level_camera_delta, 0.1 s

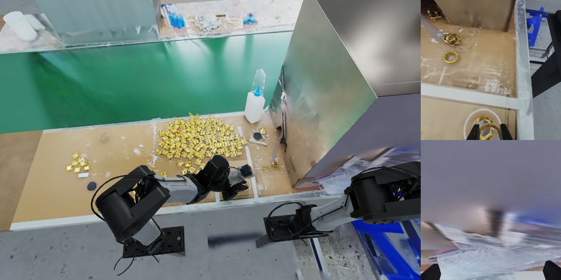R 556 617 252, -6 55 83, 100 -3 9, 95. L 111 791 260, 81 58 13, 20 -6 -98, 20. Camera 840, -2 87 50, 100 2 0

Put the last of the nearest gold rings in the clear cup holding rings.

R500500500 L505477506508501492497
